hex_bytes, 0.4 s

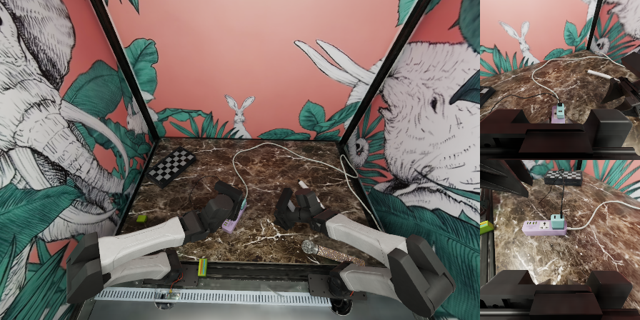R 168 794 347, -67 65 36, 48 2 88, 36. L -16 697 370, 43 43 79, 87 4 -50, 40. Camera 852, 1 76 65, 100 -1 0

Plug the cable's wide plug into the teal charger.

8008008008008008008478098097FD7EB80D7F6760
